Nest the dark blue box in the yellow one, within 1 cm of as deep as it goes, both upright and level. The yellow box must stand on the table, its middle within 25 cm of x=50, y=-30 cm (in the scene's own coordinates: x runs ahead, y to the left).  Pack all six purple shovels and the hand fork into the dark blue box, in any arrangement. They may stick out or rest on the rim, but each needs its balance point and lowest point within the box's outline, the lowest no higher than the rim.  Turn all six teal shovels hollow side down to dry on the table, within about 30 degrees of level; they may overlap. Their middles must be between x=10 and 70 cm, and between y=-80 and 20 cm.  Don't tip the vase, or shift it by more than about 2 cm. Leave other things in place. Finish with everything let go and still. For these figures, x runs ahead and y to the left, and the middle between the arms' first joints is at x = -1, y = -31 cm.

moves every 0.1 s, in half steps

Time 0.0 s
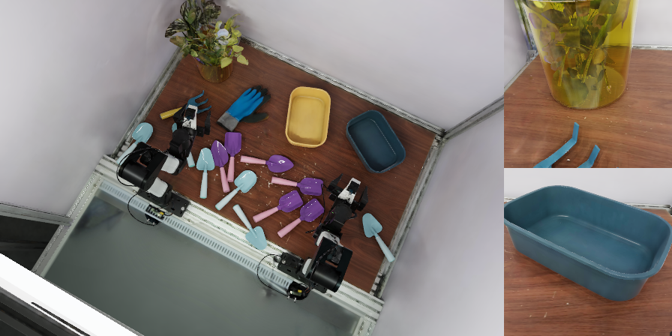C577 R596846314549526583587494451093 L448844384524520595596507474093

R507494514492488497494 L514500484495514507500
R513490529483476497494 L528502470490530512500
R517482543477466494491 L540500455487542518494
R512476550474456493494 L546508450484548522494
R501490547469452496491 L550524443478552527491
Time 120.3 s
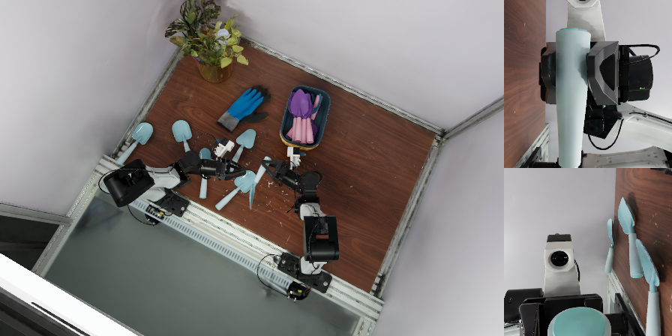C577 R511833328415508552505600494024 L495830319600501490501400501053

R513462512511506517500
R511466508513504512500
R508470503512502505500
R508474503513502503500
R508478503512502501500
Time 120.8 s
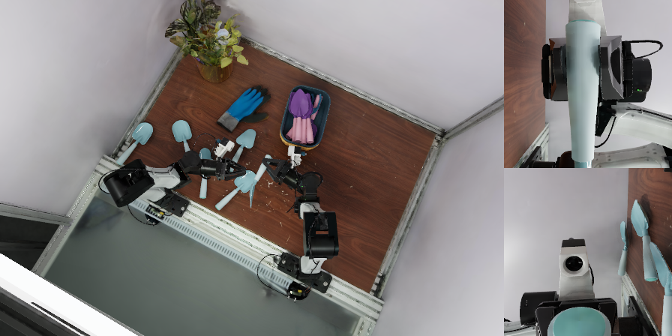C577 R511831328416502553499600494024 L495830319599501490501400501053

R507480501512502501500
R505484502509502500500
R503490501506500499500
R500494500
R500496500
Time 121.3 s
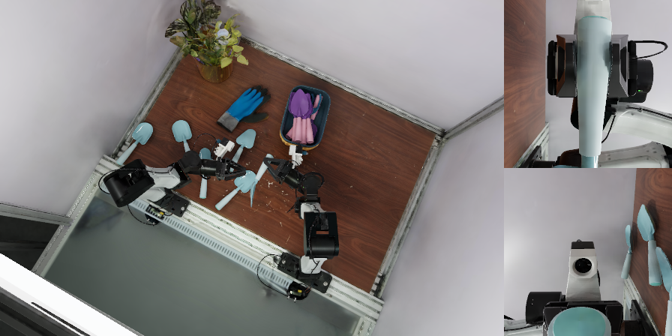C577 R512829329416500554499600498024 L495830319599501490501400501053

hold
hold
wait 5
L519500497
L538498496
L556496496
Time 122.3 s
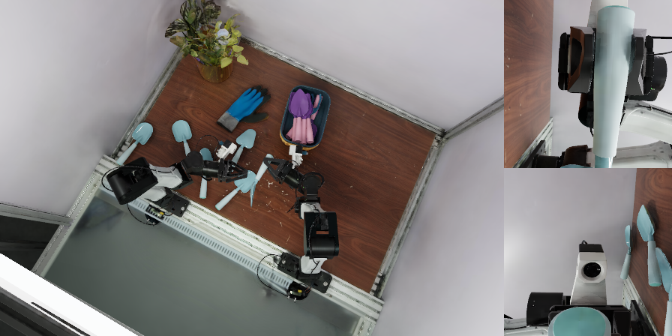C577 R512829329416500554499600499024 L498833317599504487505400503053

L563480504504494494500
L563474509504492491500
L561474510504492491500
L548476511504492491500
L537478511504492491500
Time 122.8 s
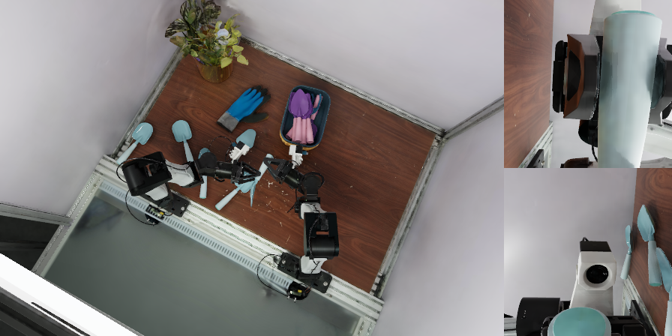C577 R512829329416500554499600499024 L508833316599505486505400503053

L521478510504492491494
L513480509503494492494
L509478509503494492489
L509478509503496492489
L509480509503496492489
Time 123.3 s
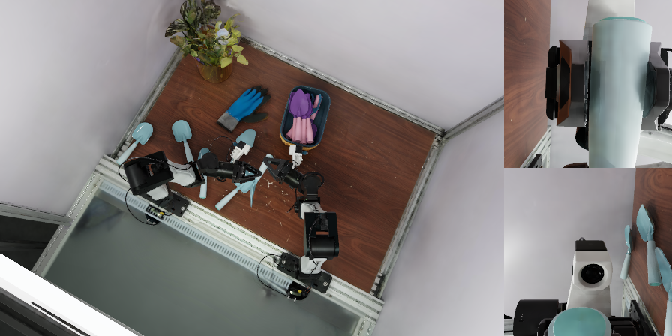C577 R512829329416501554499600498024 L510832316599504488504400502037

L508484507501496493489
L505488506502496495489
L504492504501496497489
L502498504499498498489
L502502504498498501489
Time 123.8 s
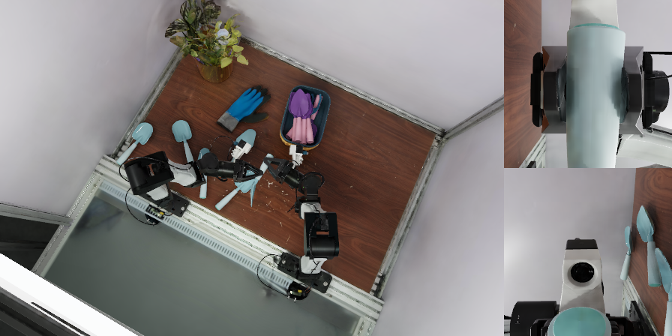C577 R512829329416501554500600498024 L511830317599501489501400500020

L501504502498500501490
L501504502498500501494
L501504502498500501494
L500502500498500501494
L498502501498500501504
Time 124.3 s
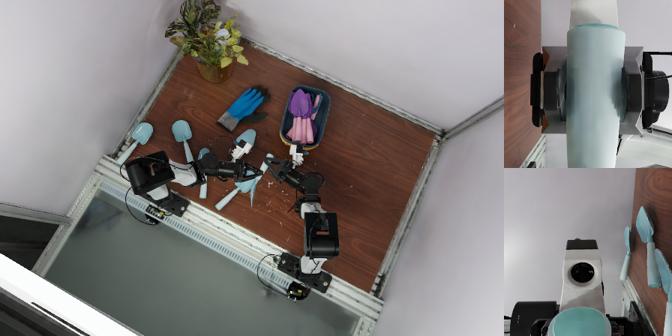C577 R512829329416501555500600498024 L511830317599500489501400500020

hold
hold
R500498500501500502528
R500498500501500502528
R500500500500500500518
R500506500
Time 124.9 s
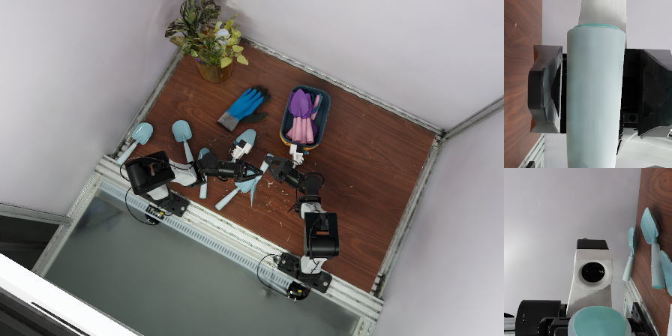C577 R512828329416499555499600500051 L511830317599501490501400502020

R500508500
R500508500
R500508500
R500508500
R521506487 L476502501504500503500
R538504474 L453502504
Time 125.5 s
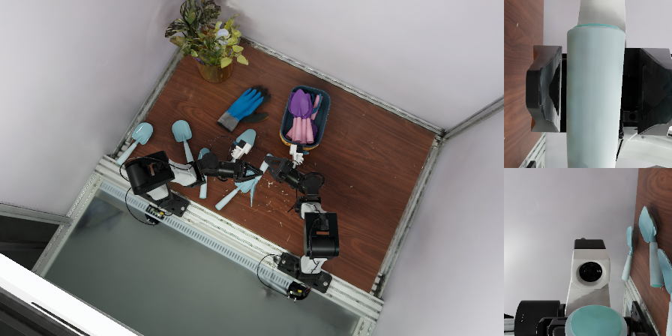C577 R514828329416500555499600499052 L509831317599502490502400502020

R553504462498500496500 L452510502509502518500
R556506452 L468516498515504530500
R551508450495498485500 L494526492522508543500
R550516448492498475500 L510544493522508552500
R548520449486500464500 L517556494521508559500
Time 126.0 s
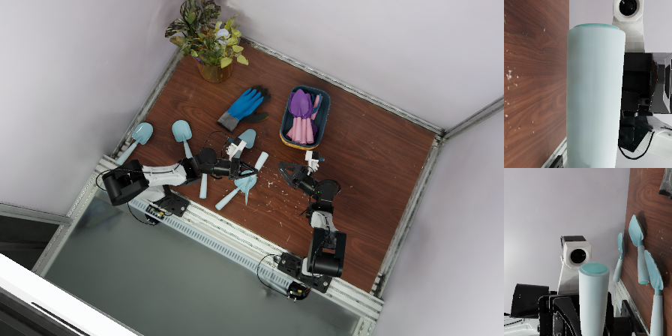C577 R527825323419505559507600501052 L506830318598519490518402492020

R549538451479502459500 L514562493522506561500
R548554453471504456500 L511558495522506561500
R549562451468506454500 L510554497523504560500
R551566445467508452500 L509556500526502561500
R553562442467508452500 L506556499526502561500
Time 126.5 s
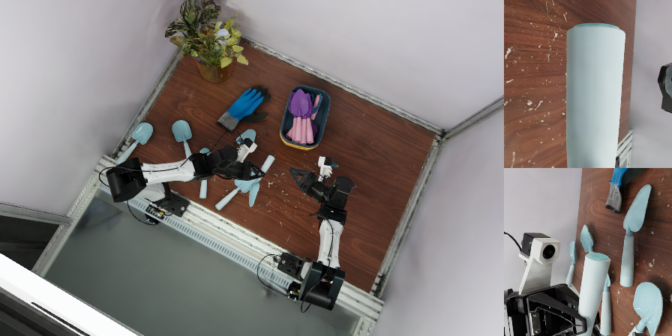C577 R538826317429531563535593493052 L511837317586551492548415478020

R553558442469508451500 L503554501525502559500
R553552442470506450500 L502548504525502559500
R554546443472506449500 L502546504527502558500
R557540444475506450500 L500542504527502558500
R560536445475508450500 L498542505527502558500
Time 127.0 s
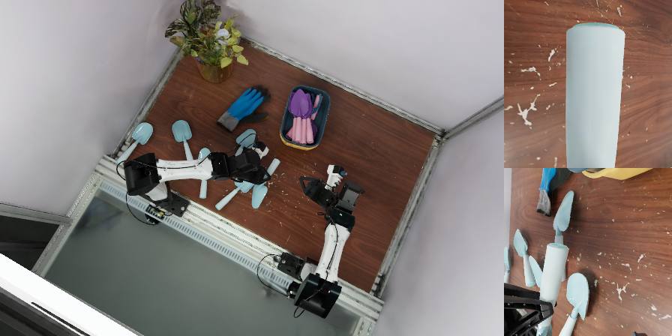C577 R549830309448558562561577479052 L516844317565576498571439466020

R561532447475508450500 L495540507527502558500
R562530449477510449500 L494540505527502558500
R564528450477510449500 L492538506528502560500
R567526451477510449500 L490538507528502560500
R568524452477510449500 L486536507528502560500
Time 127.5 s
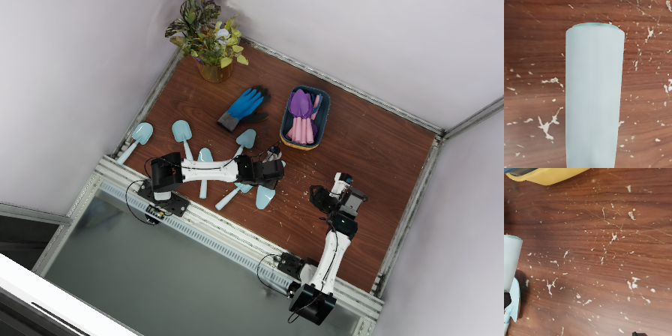C577 R560833302473577558579552468052 L522850316539592509585468457020

R569522454478510448500 L482534509527502563500
R570520453478512448500 L479532508527502563500
R568518457480512452500 L471522510523502549500
R562518460481512458500 L460514509515500535500
R554520464482510464500 L455506509510500524500
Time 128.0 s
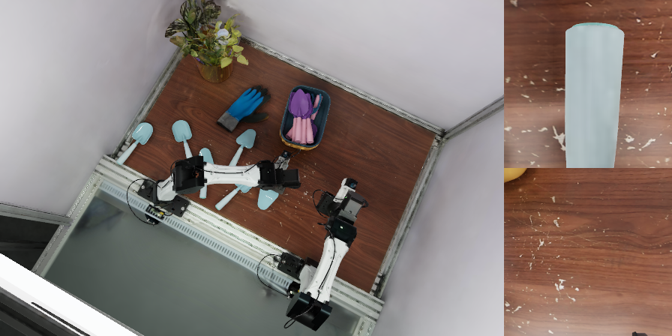C577 R572834296501585553588524460052 L523854317516597519588494454020

R537520470486508476500 L467500510508498516500
R529522472486506480500 L477498507506498512500
R525524474487506482500 L480498505505500511500
R524524477487506484500 L487498505505500509500
R520522478488504486500 L490500503503500505500
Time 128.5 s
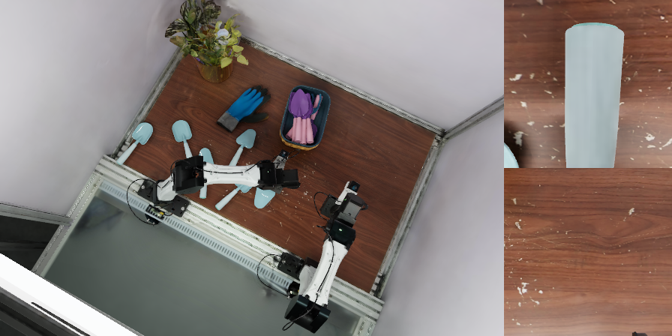C577 R577835293514586549589511456052 L521854318512597521589499454020

R521520480488504486500 L496502500
R521518483490504485500 L497504499
R519518484491504487500 L501504497
R513518487494504492500
R509516491496502496500
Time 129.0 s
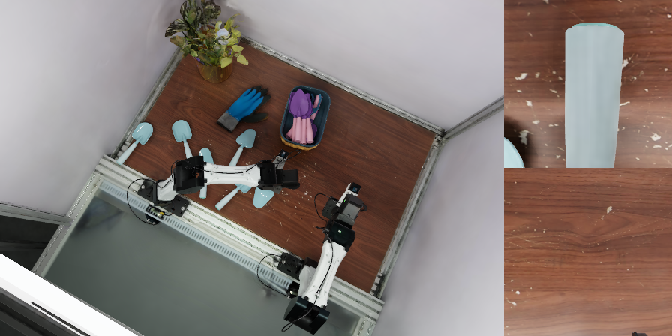C577 R579835290521586546589503454052 L520854318510597522589501454020

R506514495
R504514496
R503514496
R503514496
R503512496
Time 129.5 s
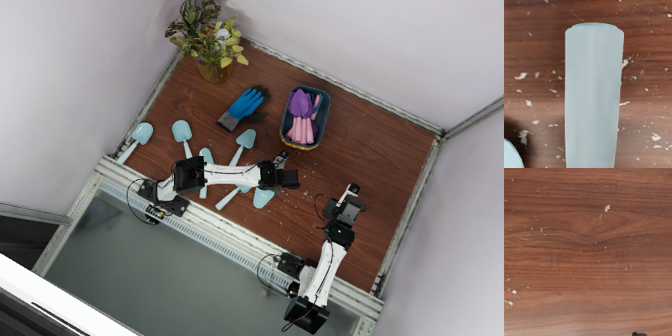C577 R580836290521586545589502454052 L520854318510597522589501454020

R502508499
R502506499
R500504500
hold
hold
hold
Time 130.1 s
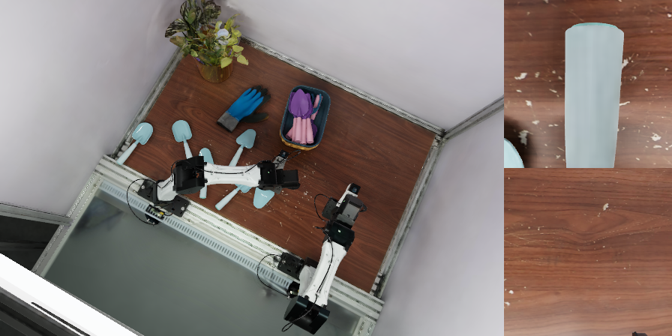C577 R580837290522587545589501454052 L520854318510597522589501454020

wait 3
L500520500
L500542500
L497564499
L496578500
L498566501
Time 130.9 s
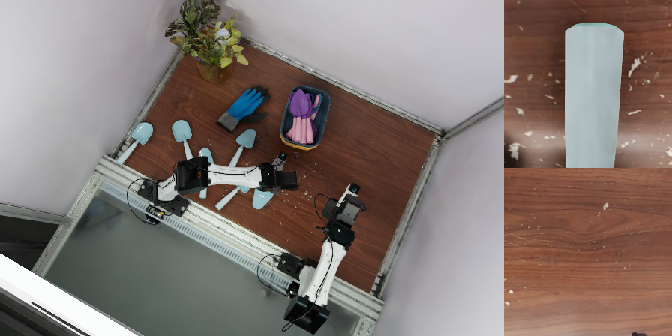C577 R580837290522587545589501454052 L519862317509597522589502454020

L504546500
L505524502
L503514501
L498512501500500500521
L493514499501500502521
